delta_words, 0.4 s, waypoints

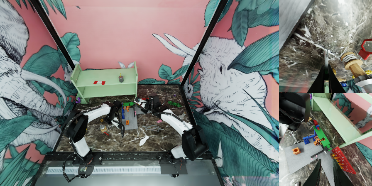R 11 708 454, -67 56 49, 40 -28 87, 25. L -230 851 371, -22 98 1, -56 -12 -82, 7. Camera 891, 2 77 63, 100 -2 0

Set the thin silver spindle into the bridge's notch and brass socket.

R right 0 tipaway 0 open 1 L up 25 near 1 tipaway 0 close 7
